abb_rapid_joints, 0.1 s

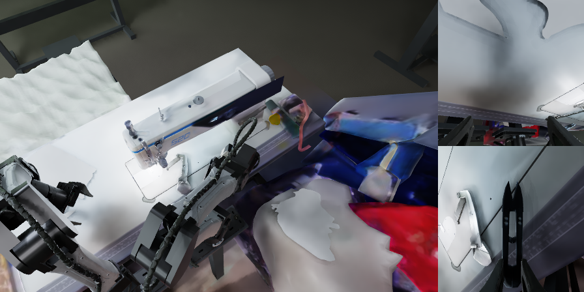R joints -68 50 22 -51 -33 -13, 135 -226 47, 56 6 -82, -64 -59 -48, 21. L joints 11 102 71 -71 16 -26, 270 140 75, -14 -31 -94, 64 -76 16, 81. Camera -210 -33 862, 45 -30 -84, -58 -81 -2
T_ROB_R: MoveAbsJ [-68.0,50.0,21.9,-51.3,-32.9,-12.7], vmax, fine, tool0;
T_ROB_R: g_MoveTo 20.7;
T_ROB_L: MoveAbsJ [11.1,101.6,70.9,-71.3,16.3,-25.9], vmax, fine, tool0;
T_ROB_L: g_MoveTo 80.9;

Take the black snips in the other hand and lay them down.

T_ROB_R: MoveAbsJ [-70.0,51.4,25.5,-54.0,-42.7,-3.4], vmax, fine, tool0;
T_ROB_R: g_MoveTo 15.8;
T_ROB_L: MoveAbsJ [13.8,94.4,64.2,-73.9,27.8,-32.8], vmax, fine, tool0;
T_ROB_L: g_MoveTo 72.3;
